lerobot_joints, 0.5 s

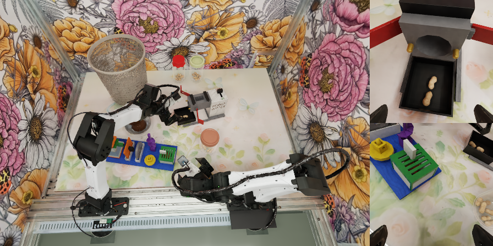R joints 89 69 33 -24 42 33, 120 -51 100, 69 35 -64, 60 -77 22, 95. L joints -27 115 76 -9 30 30, 413 1 91, 30 -71 -64, -93 -37 -2, 95. Camera -155 -19 937, 51 -2 -86, -4 -100 0
{"right_j1.pos": 88.6, "right_j2.pos": 69.2, "right_j3.pos": 33.2, "right_j4.pos": -24.1, "right_j5.pos": 41.7, "right_j6.pos": 32.9, "right_grip.pos": 100, "left_j1.pos": -26.9, "left_j2.pos": 115.3, "left_j3.pos": 76.2, "left_j4.pos": -9.0, "left_j5.pos": 29.9, "left_j6.pos": 29.9, "left_grip.pos": 99}

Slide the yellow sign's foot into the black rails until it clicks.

{"right_j1.pos": 86.2, "right_j2.pos": 67.8, "right_j3.pos": 40.2, "right_j4.pos": -45.8, "right_j5.pos": 30.6, "right_j6.pos": -1.3, "right_grip.pos": 100, "left_j1.pos": -24.7, "left_j2.pos": 121.6, "left_j3.pos": 75.4, "left_j4.pos": -0.1, "left_j5.pos": 37.2, "left_j6.pos": 32.3, "left_grip.pos": 100}
